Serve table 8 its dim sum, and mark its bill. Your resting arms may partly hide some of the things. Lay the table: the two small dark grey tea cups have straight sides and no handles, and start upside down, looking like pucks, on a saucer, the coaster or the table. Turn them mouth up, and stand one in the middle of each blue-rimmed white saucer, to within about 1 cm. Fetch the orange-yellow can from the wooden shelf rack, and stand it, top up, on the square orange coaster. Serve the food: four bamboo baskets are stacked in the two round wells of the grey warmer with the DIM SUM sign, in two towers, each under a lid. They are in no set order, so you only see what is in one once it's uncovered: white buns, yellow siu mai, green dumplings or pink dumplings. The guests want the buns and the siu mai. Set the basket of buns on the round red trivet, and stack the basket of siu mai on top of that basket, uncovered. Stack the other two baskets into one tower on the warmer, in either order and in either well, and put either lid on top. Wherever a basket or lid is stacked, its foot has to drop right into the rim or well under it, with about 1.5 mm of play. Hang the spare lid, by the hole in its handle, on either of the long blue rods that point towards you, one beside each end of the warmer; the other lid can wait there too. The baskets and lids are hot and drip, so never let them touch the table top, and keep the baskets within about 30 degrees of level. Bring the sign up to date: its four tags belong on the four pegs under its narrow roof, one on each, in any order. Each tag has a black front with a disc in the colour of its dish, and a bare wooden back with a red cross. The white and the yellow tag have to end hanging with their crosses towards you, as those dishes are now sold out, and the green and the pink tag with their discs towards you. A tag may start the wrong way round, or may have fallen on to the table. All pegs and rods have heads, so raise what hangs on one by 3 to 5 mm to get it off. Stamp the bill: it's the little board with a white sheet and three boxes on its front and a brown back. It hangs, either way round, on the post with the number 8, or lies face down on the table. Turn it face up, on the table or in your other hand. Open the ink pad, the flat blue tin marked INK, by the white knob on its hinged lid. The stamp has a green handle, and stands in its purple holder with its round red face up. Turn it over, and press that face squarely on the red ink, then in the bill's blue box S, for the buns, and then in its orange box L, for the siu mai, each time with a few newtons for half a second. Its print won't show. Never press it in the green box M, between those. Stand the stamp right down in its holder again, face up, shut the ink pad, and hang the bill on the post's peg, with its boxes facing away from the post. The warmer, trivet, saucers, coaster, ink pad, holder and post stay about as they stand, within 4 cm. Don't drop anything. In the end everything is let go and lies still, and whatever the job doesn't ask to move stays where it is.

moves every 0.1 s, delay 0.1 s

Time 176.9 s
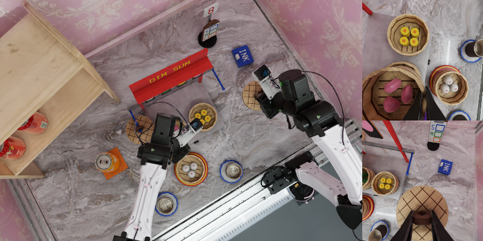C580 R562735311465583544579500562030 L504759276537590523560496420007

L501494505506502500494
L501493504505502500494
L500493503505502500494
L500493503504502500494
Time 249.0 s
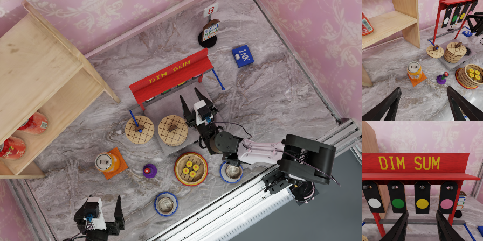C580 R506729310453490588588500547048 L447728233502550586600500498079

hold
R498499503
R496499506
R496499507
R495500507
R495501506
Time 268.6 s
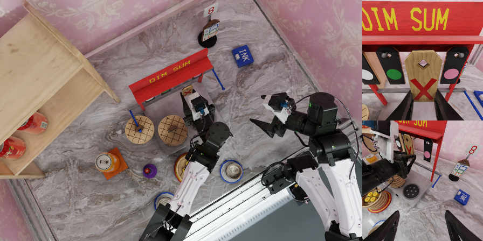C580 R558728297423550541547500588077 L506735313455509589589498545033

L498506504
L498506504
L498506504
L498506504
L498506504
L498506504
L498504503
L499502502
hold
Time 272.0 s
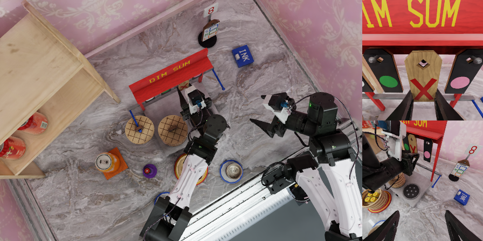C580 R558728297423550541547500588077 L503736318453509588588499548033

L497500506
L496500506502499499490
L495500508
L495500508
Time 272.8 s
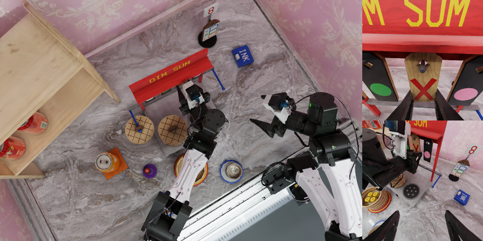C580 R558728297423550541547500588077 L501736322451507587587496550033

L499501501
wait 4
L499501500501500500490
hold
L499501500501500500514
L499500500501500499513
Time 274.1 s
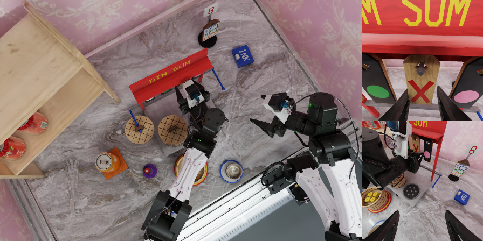C580 R558728297423550541547500588077 L501737323451508587587496550045

hold
L500501500
L507498483
L515494467501499499500
L511493447502499501500
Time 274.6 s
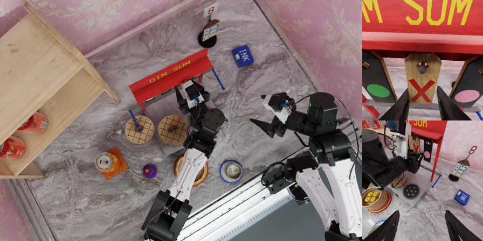C580 R558728297423550541547500588077 L501741320450509586587498550045

L507477434505500501500
L487462435513500502500
L467456443518500504500
L456458456522500507500
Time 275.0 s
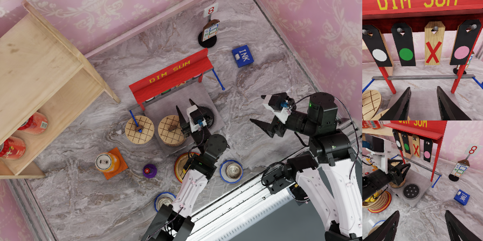C580 R558728297423550541547500588077 L501741301453506588588502547045

L452460465523501510500
L458458485522502508500
L466454499520503507500
L482458507516504504500
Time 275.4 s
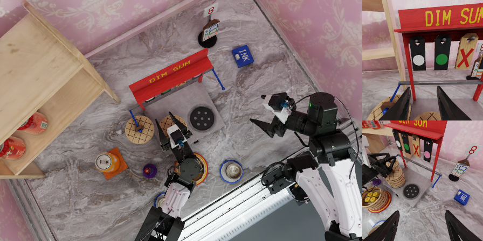C580 R558728297423550541547500588077 L484736294451488587587501549045

L494471508509504503500
L502480509505504503500
L503485510503503502500
L503490508501503502500
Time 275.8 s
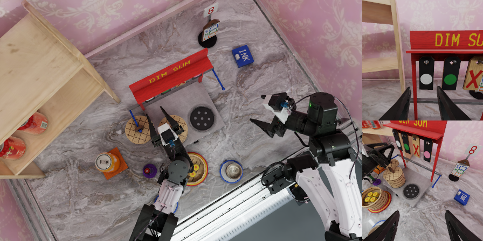C580 R558728297423550541547500588077 L481730297453481586588498547045

L501495505
L502498503499502502500
L503499502
L504499502
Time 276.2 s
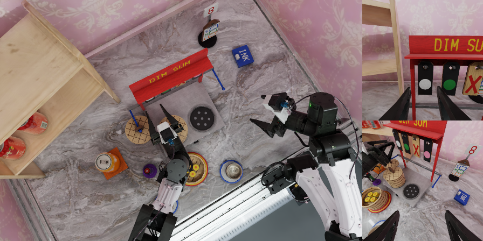C580 R558728297423550541547500588077 L481729298454480586588497547045

L503499502
L503499502
L503499502
L503499502
L503499502
L503499502
L503499502
L502499501
hold
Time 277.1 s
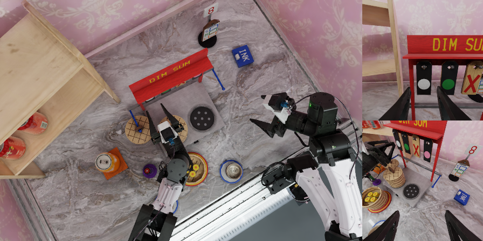C580 R558728297423550541547500588077 L481729298455480587589498546045

hold
hold
L499498502
L498497505
L497497506
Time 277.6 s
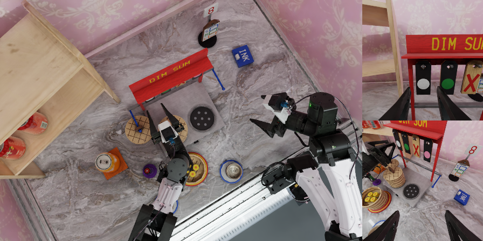C580 R558728297423550541547500588077 L481729299455480587589499546045

L496497507
L496499507
L496500507
L496501508
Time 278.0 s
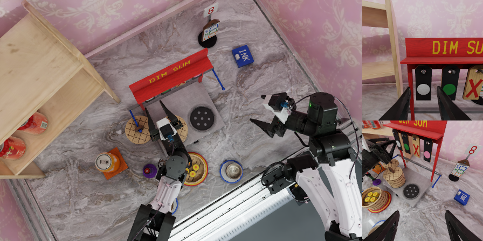C580 R558728297423550541547500588077 L480727301455479587589499546045

L496502509
L497503508
L497502508
L496502508
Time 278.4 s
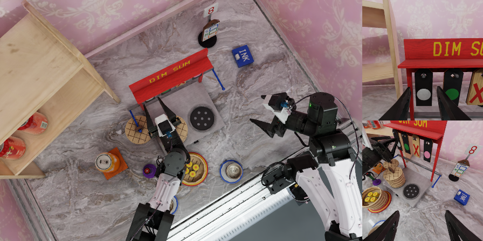C580 R558728297423550541547500588077 L479727303455479587589500546045

L496501508
L496502508
L496502508
L497502507
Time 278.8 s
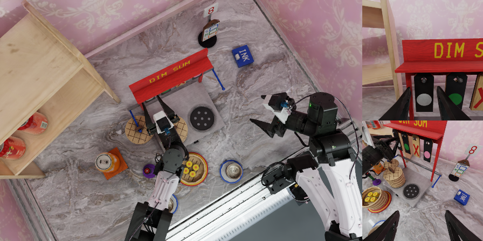C580 R558728297423550541547500588077 L478726305455479587589500546045

L496502508
L496501508
L497502507
L498503505
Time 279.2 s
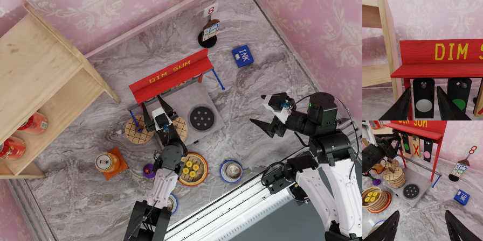C580 R558728297423550541547500588077 L477725307455479587589500546045

L500503503
L500503502500500499475
L500503501500500499475
L499502501501500499487
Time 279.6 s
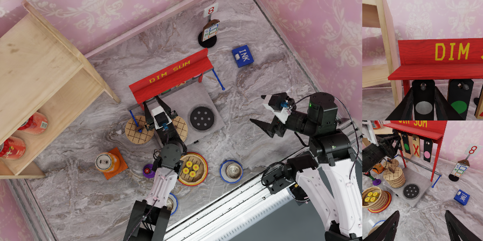C580 R558728297423550541547500588077 L477726308455480587589501546033

L500502501501500499489
L500502501501500499489
L500502501501500499489
L500503500495500496490
L500504499489500493490
L501505498483500491490
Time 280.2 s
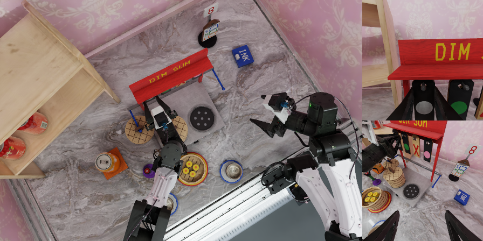C580 R558728297423550541547500588077 L477726308455482587589499546033

L501506497479500490490
L501507496478499490490
L501508494478499489490
L501509492480499490490
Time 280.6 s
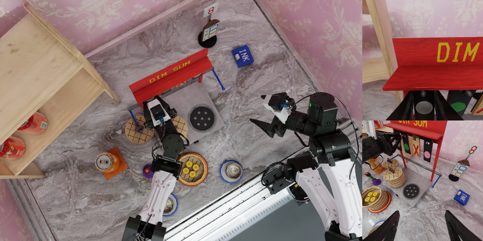C580 R558728297423550541547500588077 L476726309454502589589500546033

L502509490482500491490
L504508488487500494490
L505507486491500497490
L505505485493500498490
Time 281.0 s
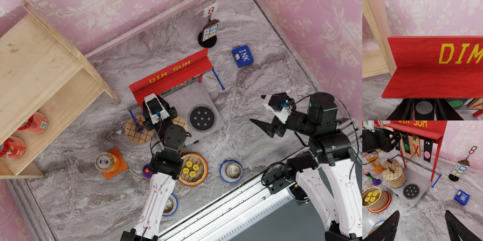C580 R558728297423550541547500588077 L477726308455515588589498545033

L506504485495499499490
L506502484495499500490
L506500484496499500490
L506499483497500500490
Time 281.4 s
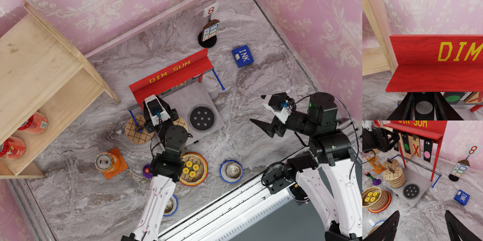C580 R558728297423550541547500588077 L478726306455517588589499546033

L507498483
L506498485
L506497485
L506496484
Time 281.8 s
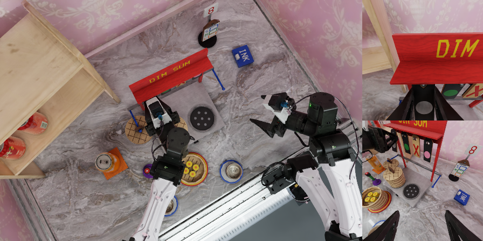C580 R558728297423550541547500588077 L479725304456519588589500545033

L506496485
L505497487
L503497489
L502497490
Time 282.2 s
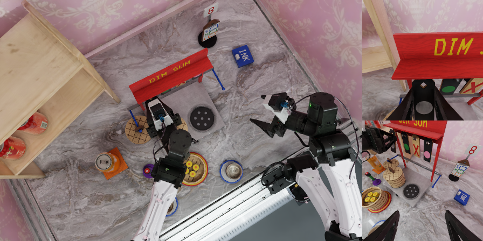C580 R558728297423550541547500588077 L480725303456519588589500545033

L502497490
L501496490
L501495491
L500494491
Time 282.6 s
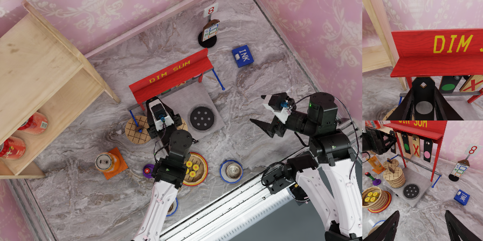C580 R558728297423550541547500588077 L480726303456520588589501545033

L500493492
L500493492
L500493492
L500493491
L500493491
L500493493
L500492494
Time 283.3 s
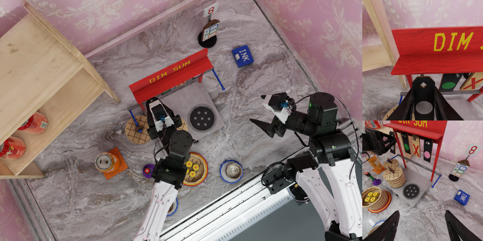C580 R558728297423550541547500588077 L480727302456521587590502545033

L500491494
L500491494
L500491494
L500491494
L500491494
L499492495
L498494495
L498495496
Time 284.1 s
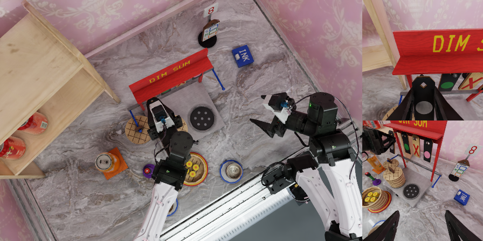C580 R558728297423550541547500588077 L480726301457520588590501544033

L498495496
L498494496
L498494496
R485502489496490505500 L508490483504504498490
R470504478492480510500 L518487469506509496490
R456504467489470516500 L523484464507522494490
R450505460487464519500 L524478469510532492490
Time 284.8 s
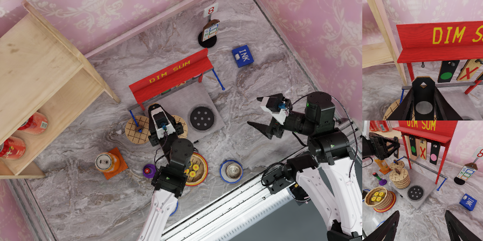C580 R551728293415546527533506594077 L484727293464522591593500537033

R449502457486462521493 L525478475511539490490
R449496456487462523493 L528481478511544490490
R453492458488464523493 L534483478510547490490
R458490462489466522500 L539483476510550490490
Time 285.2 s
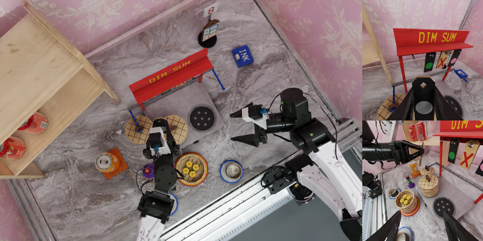C580 R535731279406530485492523597071 L488724284501517598599487501033

R463486468492472520500 L542482473510551490490
R467485473495476518500 L543482470511552490490
R471485477498484514500 L543485467510553489490
R472485481500490512500 L542488465509553489490
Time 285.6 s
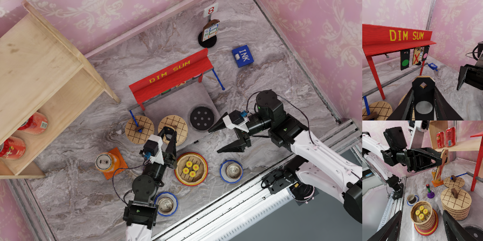C580 R523730271410513458463529588069 L496722278545510589588477458033

R479490486500495508500 L540487464509551490490
R484495492500499504500 L537490463508548491490
R488499498 L527490469507536493490
R489502498499503500500 L518489476507526495490
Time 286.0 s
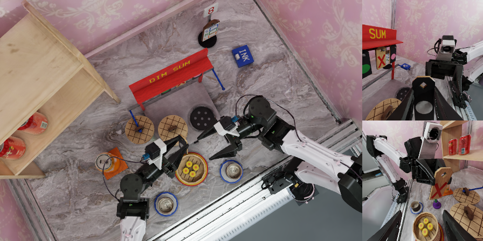C580 R517726266413507452455525586069 L506720270579499561558471424033

R491504500499503500500 L511490483506517497490
R494504502499503499500 L506493488505512498490
R497505503499503499500 L503496493504508499490
R498505503499503499500 L500497497503505499490
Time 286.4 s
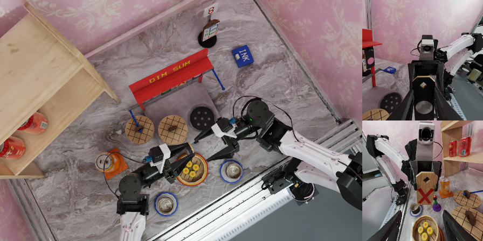C580 R516726266412507452455525586069 L509718265587495549546473415033

R498505502498502499500 L499498500502502499490
R498506502498502498500 L498499501
R498507502498502498500 L497499502
R498508502498502498500 L497501502
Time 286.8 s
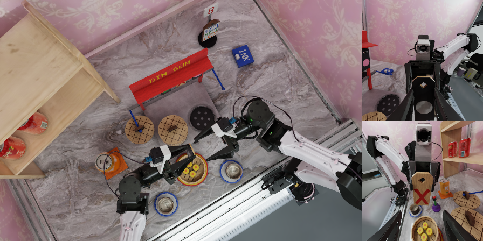C580 R516726266412506453455524586069 L509717264588494547544473414033

R498507502498502498500 L497501502
R499507502498502498500 L497501502
R499507501499502498500 L497502503
R499507501499502498500 L497502503
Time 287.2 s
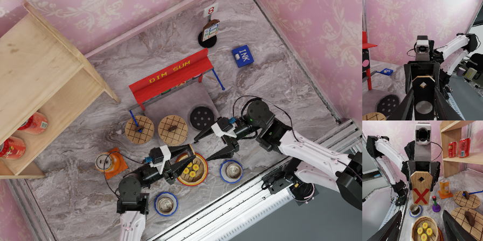C580 R515726266412506453455524586069 L509717264588493547543474414033

R499508501499502498500 L497502503
R499507501498502498500 L497502503
R499507501498502498500 L497502503
R499507501498502498500 L498501502
R499508501499502498500
R499508501499502498500
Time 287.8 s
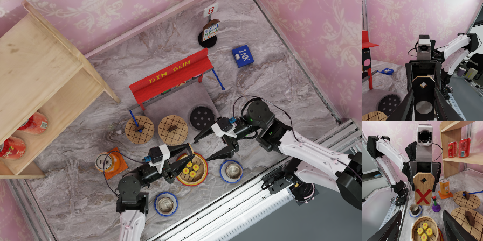C580 R515726266412506453455524586069 L509718265588493547544474414033

R499508501499502498500
R499508501498502498500
R499508501498502498500
R499507500
R499506500
